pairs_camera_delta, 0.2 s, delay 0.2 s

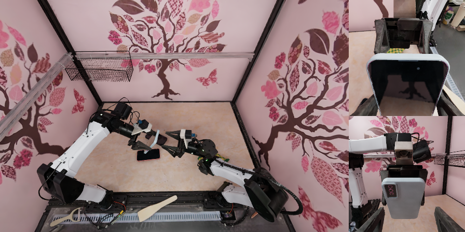R -37 111 654, -95 -31 -8, 19 -74 64, 67. L -111 116 667, 85 45 29, -17 74 -65, 74. Camera 877, 0 -64 -77

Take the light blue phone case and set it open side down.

R: position x=-32 y=-21 z=+1 rotation rx=-1.4 ry=+0.3 rz=+0.5 grip=-1 | L: position x=+1 y=+0 z=-1 rotation rx=-0.2 ry=+0.4 rz=+0.1 grip=-40
